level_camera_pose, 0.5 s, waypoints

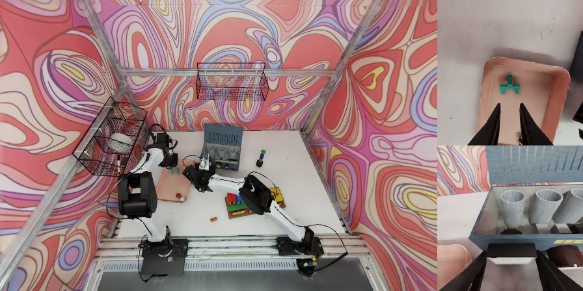R -71 824 536, 13 40 91, 99 2 -15, 69. L -266 785 516, -2 94 34, 100 0 6, 25. Camera 886, 0 77 64, 100 0 0
R482706384513540591599502485069 L434696379498594534600500506025

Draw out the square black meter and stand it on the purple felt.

R482706381513540591599502485036
